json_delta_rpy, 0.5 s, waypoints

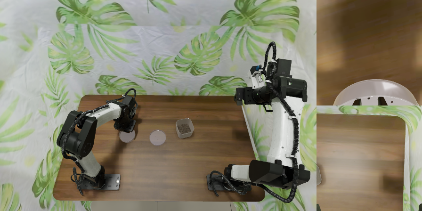R 282 -351 307, 47 2 -88, 3 -100 -1, 94. L 265 198 20, 1 -1 -100, -28 -96 0, 16. Camera -143 8 919, 54 2 -84, 1 -100 -2

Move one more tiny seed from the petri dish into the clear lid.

{"right": {"position": {"x": -0.1, "y": 0.0, "z": 0.1}}, "left": {"position": {"x": -1.2, "y": 0.3, "z": -7.6}, "rotation": {"roll": 0.7, "pitch": 1.5, "yaw": 1.1}, "grip": 0.18}}
